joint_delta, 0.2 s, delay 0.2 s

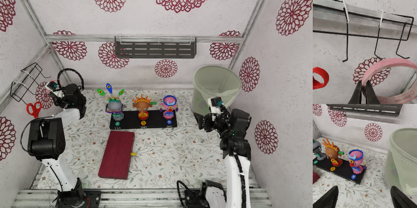R joints -16 50 52 -27 -37 -14, 297 -283 310, 87 37 -32, 40 -92 0, 81. L joints 5 111 70 42 -71 -5, 454 498 264, 27 96 0, 96 -27 12, 5. Camera -134 -58 887, 64 -1 -77, -1 -100 1

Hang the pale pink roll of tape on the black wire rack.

R500500500500500500499 L554512508510563489495
